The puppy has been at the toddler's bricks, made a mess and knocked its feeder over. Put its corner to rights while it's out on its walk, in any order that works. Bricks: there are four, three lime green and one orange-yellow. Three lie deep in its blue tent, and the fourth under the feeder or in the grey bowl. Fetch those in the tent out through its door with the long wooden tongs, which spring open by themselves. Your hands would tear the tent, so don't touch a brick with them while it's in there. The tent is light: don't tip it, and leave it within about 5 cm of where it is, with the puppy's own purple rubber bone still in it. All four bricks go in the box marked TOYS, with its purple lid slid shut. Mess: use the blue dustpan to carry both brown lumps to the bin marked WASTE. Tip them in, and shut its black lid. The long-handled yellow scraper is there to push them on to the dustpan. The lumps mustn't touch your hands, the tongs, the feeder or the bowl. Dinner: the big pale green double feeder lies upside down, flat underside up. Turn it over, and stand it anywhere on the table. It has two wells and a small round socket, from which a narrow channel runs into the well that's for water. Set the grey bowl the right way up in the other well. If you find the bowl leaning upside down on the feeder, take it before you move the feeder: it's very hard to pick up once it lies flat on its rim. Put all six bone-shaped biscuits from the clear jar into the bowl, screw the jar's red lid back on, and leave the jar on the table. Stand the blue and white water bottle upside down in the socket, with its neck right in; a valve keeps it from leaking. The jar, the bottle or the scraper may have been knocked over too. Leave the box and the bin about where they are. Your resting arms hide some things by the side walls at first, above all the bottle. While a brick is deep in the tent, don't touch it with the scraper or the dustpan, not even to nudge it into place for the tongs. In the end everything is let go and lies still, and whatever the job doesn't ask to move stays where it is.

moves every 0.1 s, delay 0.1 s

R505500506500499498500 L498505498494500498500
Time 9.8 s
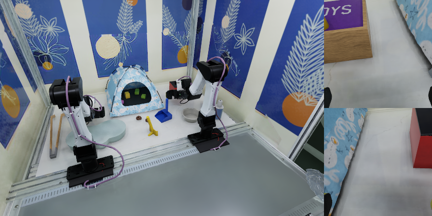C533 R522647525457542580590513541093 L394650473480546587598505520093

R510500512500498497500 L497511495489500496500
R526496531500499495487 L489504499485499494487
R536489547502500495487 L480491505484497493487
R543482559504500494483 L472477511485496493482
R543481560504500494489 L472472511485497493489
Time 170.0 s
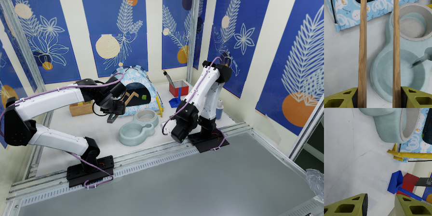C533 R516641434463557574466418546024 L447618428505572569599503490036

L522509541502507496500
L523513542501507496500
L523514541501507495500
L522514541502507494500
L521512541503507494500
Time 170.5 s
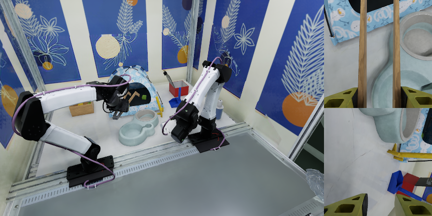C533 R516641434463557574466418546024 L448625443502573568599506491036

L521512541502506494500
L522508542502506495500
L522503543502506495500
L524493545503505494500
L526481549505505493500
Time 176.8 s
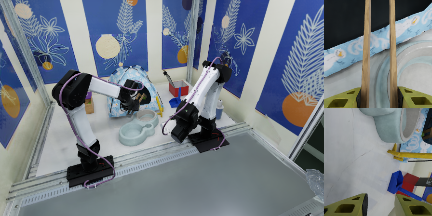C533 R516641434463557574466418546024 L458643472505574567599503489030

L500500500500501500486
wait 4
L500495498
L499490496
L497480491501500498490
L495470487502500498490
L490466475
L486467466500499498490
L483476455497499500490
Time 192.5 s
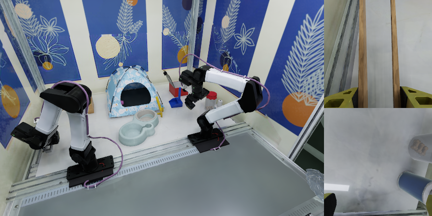C533 R555632469518587547575457550086 L356654418466554577593508536036

R504486535495514518506 L501524500498498501500
R507485538496516518500 L502520500
R513485542496519519500 L504517500498498500500
R517484545496522519500 L506515500
R522483547496525519500 L505512500
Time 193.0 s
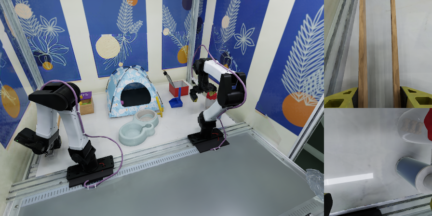C533 R566629478518595526594475524092 L355661418466554577593507536036

R524484547496526518500 L506512499
R526485543496525517500 L506511499498498498529
R526485539495525516500 L506511499498498498529
R522488533496522514500 L507511499498498498517
R518490529497519512500 L507511499498498498500
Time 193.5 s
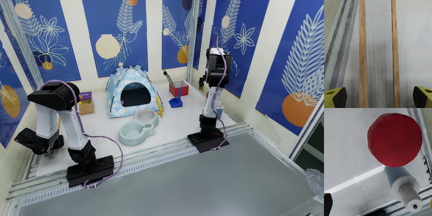C533 R581625495510599510599491490092 L355661418465553577593509536064

R511493521500513509500 L506511499498498497500
R507494518501509507500 L504509499498498498500
R501496512502505506500 L501505499
R499496510503503505500
R497497508503503504500
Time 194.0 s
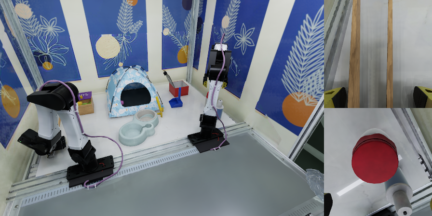C533 R586623501506600504597495477092 L357664418465555575592507538064

R498497508504502504500
R498497509504502504500
R498497509504502504500
R499497508504501503500
R499499506503501502500
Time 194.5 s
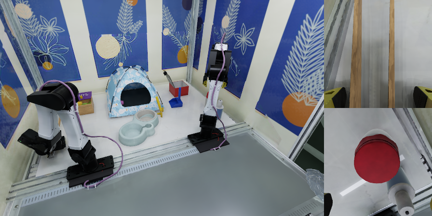C533 R586622501504600505597498475092 L356664418464556575592508538064

R499500505
R500500504
R501500504
R502500503
R502500503
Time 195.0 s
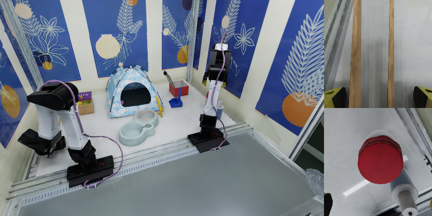C533 R585622502502600506597500474092 L357664418464556575592508538064

R501500502
hold
hold
hold
hold
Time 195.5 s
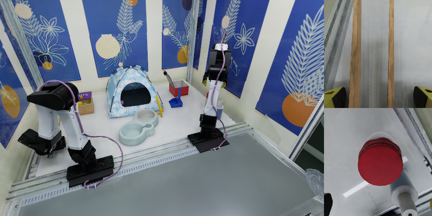C533 R586622502502600507597500474092 L357664418464556575592508538064

R502507506501500499500 L506497499500500496500
R505513512503500499500 L511494499500500492500
R505525514 L509478498499499492500
R504537511 L503462497499497494500
R502540504 L492453510498495498500
R501536501498500500500 L487456523497493499500
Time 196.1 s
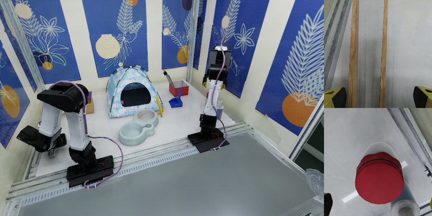C533 R587627506503599510597500474092 L359660418467558575592504538064

R500526498498500500500 L492470544495493496500
R499519497497500500500 L493478555494492494500
R499513495 L493480562493492494493
R499510495 L490482563493491494493
R498509494 L490484563492491494493
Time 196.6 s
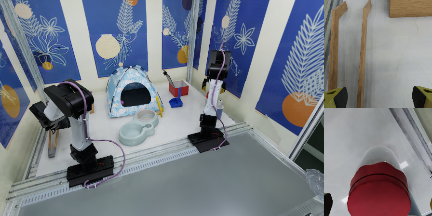C533 R587635507503600509597500474092 L361647442472562573594504533060

R498509493 L491485562491491495500
R498509493497500501500 L492484563491492495495
R498509493497500501500 L493484562491493496500
R498507494 L494485562491494496495
R499504496 L496485562490494496500
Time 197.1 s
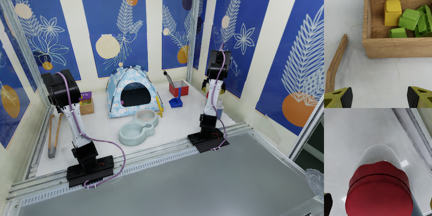C533 R587637506502600508597500474092 L362643472477571567595501531052

R500501498 L496485559491495496500
L496485555491495496500
L495488544493496497500
L495489536494496498500
L495492523495496500500
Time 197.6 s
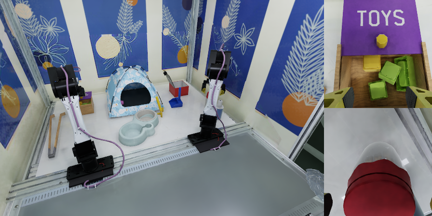C533 R587637505502600507597500474092 L363637499482576563595498530050

L494491517497497501500
L493493507498497501500
L492494503498497501500
L492495500499496501500
L492495500499497502500
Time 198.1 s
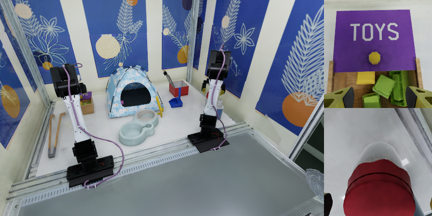C533 R587637505502600507597500474092 L364636505483577561595498530050

L492495500499497502500
L492495500499497502500
L493495501500497502500
L495496500
L497499499
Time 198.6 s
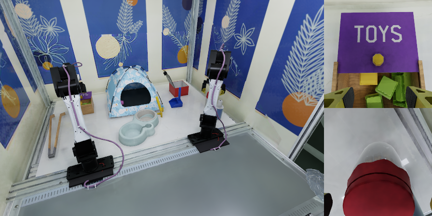C533 R587637505502600507597500474092 L362635505480577560595499532050

L498499500
hold
hold
hold
hold
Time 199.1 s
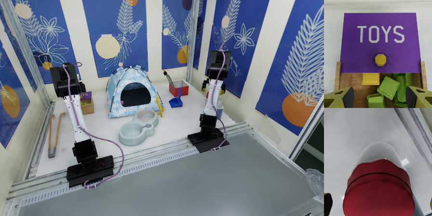C533 R587637505502600507597500474092 L362635505479577560594500533050

hold
R499502500 L499503504
R498504500 L497506509
R498505498 L495514516
R497505497 L494522521
R497503498 L494525521
R498500499 L495523522
R498498501502499499460 L496514521504501502500
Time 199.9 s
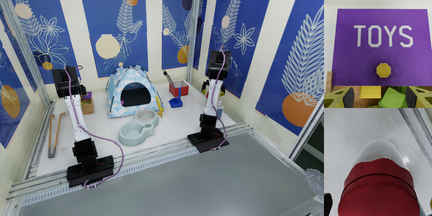C533 R586640504502600505597500474092 L359644509481580557594499533050

R498497501502499499460 L496506521505501503500
R498497500501499499474 L497499518506501503500
R498497500501499499484 L497497516505501503500
R498497500501499499484 L499498512504501502500
R499497500501500499484 L500497510504501502500
